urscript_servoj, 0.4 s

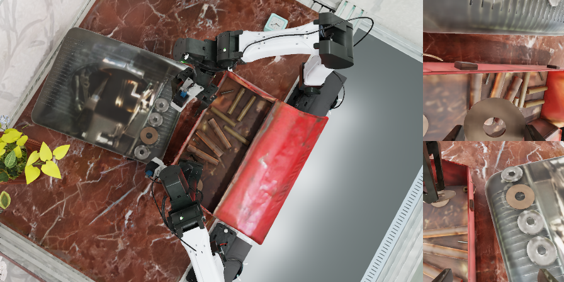R joints 29 90 66 -34 -37 -45, 281 -35 174, 8 74 -67, 100 -9 2, 74. L joints -38 61 36 -27 15 -55, 197 97 118, 30 -57 -76, 11 -78 62, 51. Camera 102 123 1292, 6 -10 -99, -86 -51 0
servoj([0.5021, 1.5624, 1.1532, -0.5978, -0.6465, -0.7904]) # right
rq_move(54) # right
servoj([-0.6558, 1.0673, 0.6247, -0.4724, 0.2644, -0.9657]) # left
rq_move(116) # left

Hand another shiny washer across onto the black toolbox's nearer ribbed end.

servoj([0.4266, 1.3833, 0.7994, -0.0223, -1.0205, -0.5461]) # right
servoj([-0.5618, 0.9737, 0.5044, -0.0974, 0.5858, -1.1188]) # left
rq_move(147) # left
